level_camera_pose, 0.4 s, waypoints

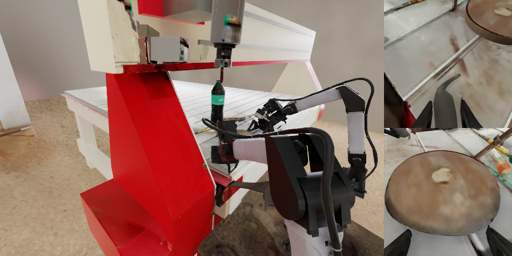R 341 390 910, -82 48 -29, -35 -4 93, 90. L 121 388 659, 0 58 81, 100 0 0, 33. Camera 605, 0 37 93, 100 0 0
R585598477418548471465496593090 L530597415500558581600500500033

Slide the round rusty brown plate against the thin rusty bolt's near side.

R584598471417547471465498594092 L530597415500558581600500500028
